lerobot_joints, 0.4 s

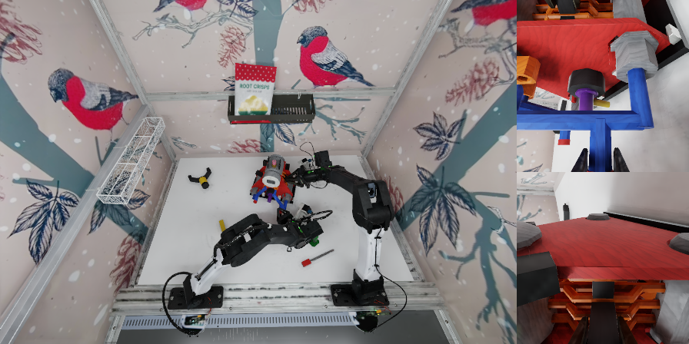R joints 10 122 88 -19 -52 42, 474 -86 120, 22 84 -49, -12 -48 -87, 20. L joints -67 130 84 -26 -72 -5, 328 -37 73, 90 31 -30, -14 -46 -88, 17. Camera -124 54 897, 64 1 -77, -1 -100 -2
{"right_j1.pos": 10.4, "right_j2.pos": 121.6, "right_j3.pos": 88.1, "right_j4.pos": -19.5, "right_j5.pos": -52.0, "right_j6.pos": 42.4, "right_grip.pos": 22, "left_j1.pos": -67.2, "left_j2.pos": 130.2, "left_j3.pos": 84.3, "left_j4.pos": -26.1, "left_j5.pos": -71.9, "left_j6.pos": -5.2, "left_grip.pos": 19}

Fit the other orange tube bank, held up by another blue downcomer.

{"right_j1.pos": 10.4, "right_j2.pos": 121.6, "right_j3.pos": 88.1, "right_j4.pos": -19.5, "right_j5.pos": -52.0, "right_j6.pos": 42.5, "right_grip.pos": 22, "left_j1.pos": -66.6, "left_j2.pos": 131.9, "left_j3.pos": 84.8, "left_j4.pos": -23.1, "left_j5.pos": -73.0, "left_j6.pos": -3.9, "left_grip.pos": 2}
